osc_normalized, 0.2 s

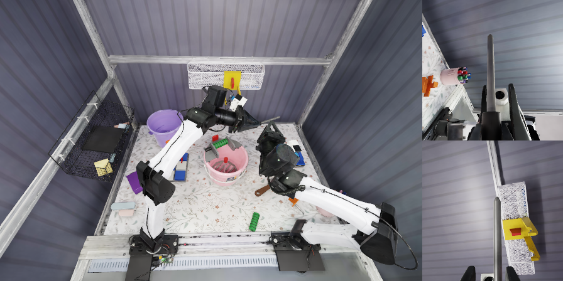R 317 -165 413, 97 -22 12, 16 19 -97, 26. L 324 -109 419, -5 -97 -25, -24 -23 94, 16. Camera -141 71 878, 64 -2 -76, -2 -100 1

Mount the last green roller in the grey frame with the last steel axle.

[-0.111, 0.037, -0.033, -0.011, 0.026, 0.023, -0.17, -0.037, 0.184, 0.006, 0.091, -0.191, 0.006, 1.00]
